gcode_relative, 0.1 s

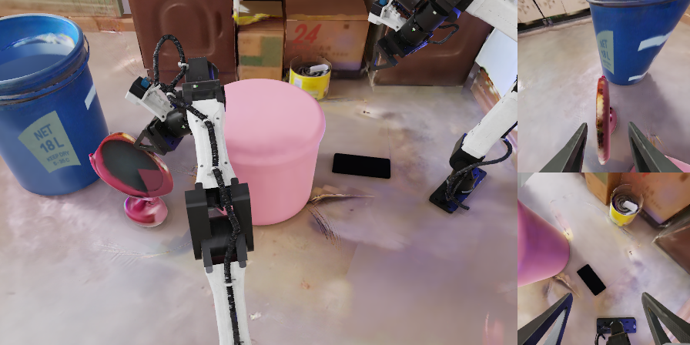R 275 -350 305, 48 -3 -88, -3 -100 1, 94. L 497 221 262, 70 46 -54, 50 -86 -9, 53. Camera -153 517 865, 49 -48 -73, -70 -71 0

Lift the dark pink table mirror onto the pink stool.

T2 G91 G1 X6.3 Y5.1 Z-3.4 A-0.1 B-0.1 C0.1 S52.0
